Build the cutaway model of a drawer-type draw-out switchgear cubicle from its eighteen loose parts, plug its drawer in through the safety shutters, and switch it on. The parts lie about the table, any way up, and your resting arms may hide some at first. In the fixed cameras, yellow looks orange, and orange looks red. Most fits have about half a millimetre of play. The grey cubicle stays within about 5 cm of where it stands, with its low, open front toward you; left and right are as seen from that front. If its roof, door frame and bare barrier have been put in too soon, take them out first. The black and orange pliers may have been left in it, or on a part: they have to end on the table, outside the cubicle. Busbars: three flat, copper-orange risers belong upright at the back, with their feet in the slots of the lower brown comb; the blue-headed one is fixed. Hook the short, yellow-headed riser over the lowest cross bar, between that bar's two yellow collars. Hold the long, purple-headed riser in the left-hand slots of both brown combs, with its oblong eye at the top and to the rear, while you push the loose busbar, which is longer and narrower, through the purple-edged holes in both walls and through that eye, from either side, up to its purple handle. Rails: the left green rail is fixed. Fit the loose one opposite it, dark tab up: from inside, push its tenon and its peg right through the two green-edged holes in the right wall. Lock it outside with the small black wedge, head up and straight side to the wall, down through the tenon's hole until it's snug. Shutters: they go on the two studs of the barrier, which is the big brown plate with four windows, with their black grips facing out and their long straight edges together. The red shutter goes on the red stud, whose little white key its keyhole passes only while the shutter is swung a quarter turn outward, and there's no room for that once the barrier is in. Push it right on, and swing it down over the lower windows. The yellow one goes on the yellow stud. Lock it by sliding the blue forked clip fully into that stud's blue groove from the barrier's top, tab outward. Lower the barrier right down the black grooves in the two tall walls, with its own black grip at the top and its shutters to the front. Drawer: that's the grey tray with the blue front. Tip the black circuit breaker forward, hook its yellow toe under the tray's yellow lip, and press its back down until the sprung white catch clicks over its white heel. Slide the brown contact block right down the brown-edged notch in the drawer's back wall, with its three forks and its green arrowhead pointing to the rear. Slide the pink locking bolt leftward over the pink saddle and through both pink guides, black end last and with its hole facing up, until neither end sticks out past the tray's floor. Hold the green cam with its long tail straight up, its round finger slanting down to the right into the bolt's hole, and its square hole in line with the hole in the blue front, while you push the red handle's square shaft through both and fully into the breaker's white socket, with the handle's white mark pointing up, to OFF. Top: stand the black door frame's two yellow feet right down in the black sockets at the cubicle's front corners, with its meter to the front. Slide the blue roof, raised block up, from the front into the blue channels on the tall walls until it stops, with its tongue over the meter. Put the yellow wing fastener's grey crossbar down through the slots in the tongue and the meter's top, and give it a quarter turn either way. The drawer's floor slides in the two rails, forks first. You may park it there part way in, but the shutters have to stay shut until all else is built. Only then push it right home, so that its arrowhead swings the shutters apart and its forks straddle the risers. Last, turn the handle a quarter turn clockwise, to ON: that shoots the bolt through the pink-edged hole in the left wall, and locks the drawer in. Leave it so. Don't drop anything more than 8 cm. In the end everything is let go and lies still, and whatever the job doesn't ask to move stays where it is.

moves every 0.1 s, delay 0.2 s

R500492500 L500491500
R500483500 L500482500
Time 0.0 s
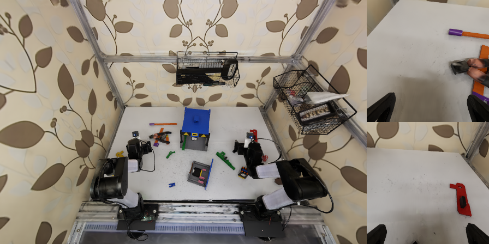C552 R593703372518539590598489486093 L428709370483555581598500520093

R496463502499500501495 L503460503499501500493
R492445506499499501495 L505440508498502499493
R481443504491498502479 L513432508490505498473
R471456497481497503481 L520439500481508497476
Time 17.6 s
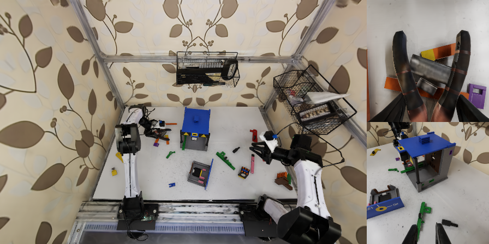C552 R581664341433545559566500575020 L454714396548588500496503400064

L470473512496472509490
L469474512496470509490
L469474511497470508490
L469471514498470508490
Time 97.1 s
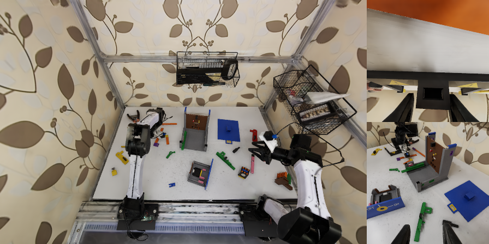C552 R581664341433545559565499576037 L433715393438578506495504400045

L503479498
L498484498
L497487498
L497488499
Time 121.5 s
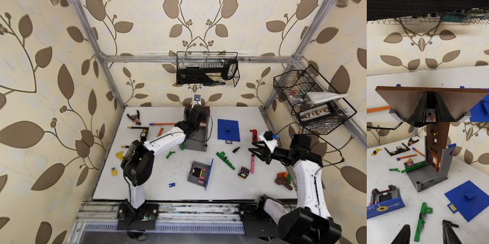C552 R581664341433545559565499576037 L515654397512529595599499488012

L500500500
hold
L500502500
L500503500
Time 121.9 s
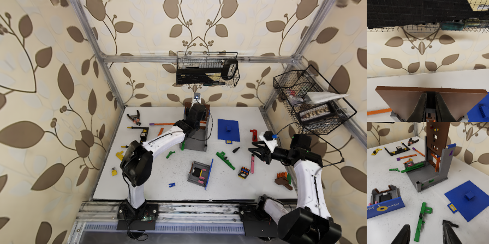C552 R581664341433545559565499576037 L515652397512528595599498488012

L500503500
L501504500
L501504500
L500504500
L501504500
L501505500
L501505500
L500505500
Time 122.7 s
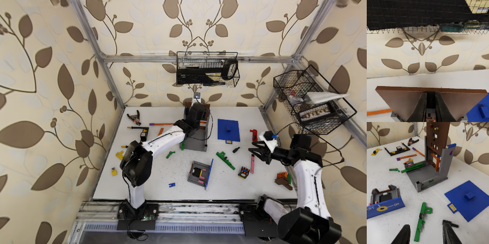C552 R581664341433545559565499576037 L515651397512528595599498488012

L500505500
L501506500
L501505500
L500506500
L500506500
L501505500
L501505500500500500490
L500505500
L500505500
L500505500
L500505500
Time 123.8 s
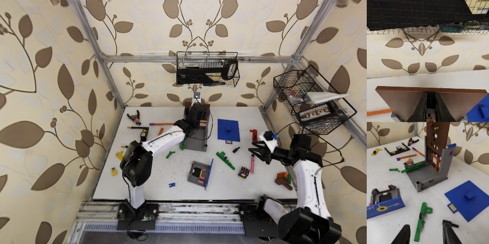C552 R581664341433545559565499576037 L515651397512528595599498488012

L500505500
L500505500
L500505500
L501505501
L501504501
L501504501
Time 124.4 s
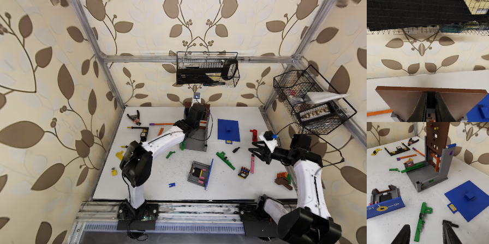C552 R581664341433545559565499576037 L515651397512527595599498488012

L501504501
L501504501
L501504501
L500504501
L501504501
L501504501
L500504501
L500504501
L500503501
L500503500
L500503500
L500503500
L500503501
L500503500
L500503500
L500503500
L500503500
L500503500
L500503500
L503504499499500503490
L506505498499500506490
L506504498499500506490
L505505499499500506490
L503506500499500506490
L503506500499500506490
L503506500499500506490
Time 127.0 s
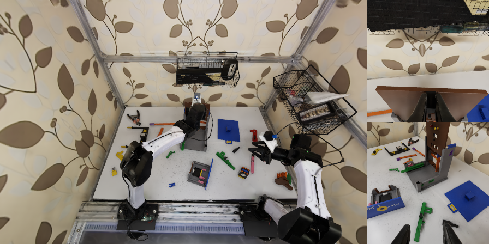C552 R581664341433545559565499576037 L515651397511527596599498489012

L503506500499500506490
L503506500499500506490
L503506500499500506490
L503506500499500505490
L503506500498500505490
L503506499498500505490
L503506499498500505490
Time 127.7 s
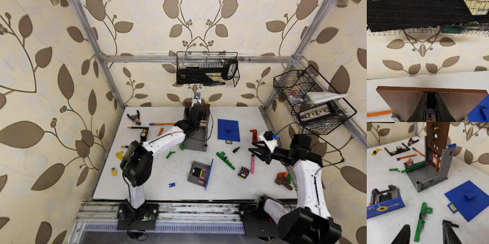C552 R581664341433545559565499576037 L515651397511526596599499489012

L503506499498500505490
L504503499498501504508
L505501499497502503500
L506498499496503502500
L507496499495504501500
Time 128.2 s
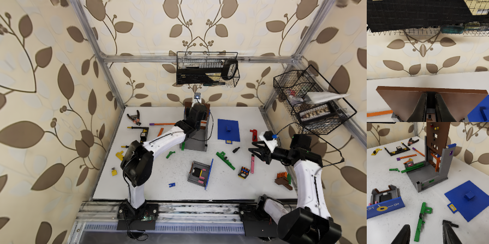C552 R581664341433545559565499576037 L515651398510526596600499490012

L507495497496504501500
L508492496497504501500
L507490496499505501500
L506487496500504500500
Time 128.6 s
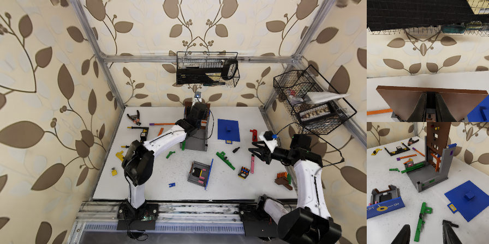C552 R581664341433545559565499576037 L515651398509528595600499491012

L505484496501504500500
L506481496502504499500
L505479496502503499500
L504476496503503498500
L503473497504503498500
L502470497505502498500
L502467496505502497500
L502464496506502497500
L500462497506501496500
L500459496506501496500
L500456496507501496500
L500456495507501496500
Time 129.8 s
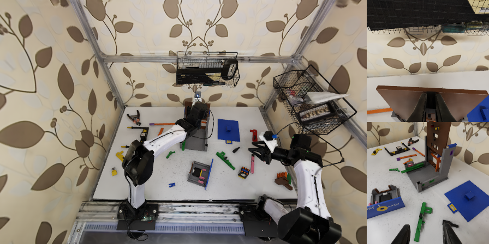C552 R581664341433545559565499576037 L515651398509529595600499491012

L500500500500500500500
hold
hold
L502498499
